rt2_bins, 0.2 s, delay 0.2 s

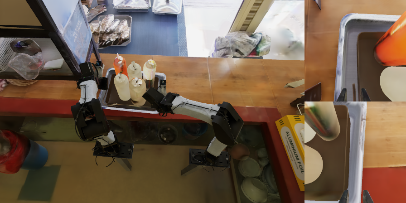R 269 25 120, 63 2 -78, 1 -100 -2, 20. L 350 363 121, 60 -4 -80, -2 -100 4, 20. Camera -192 44 947, 47 3 -88, 9 -100 1

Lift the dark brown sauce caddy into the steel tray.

1 128 128 128 128 128 128 200 128 128 128 128 128 128 200
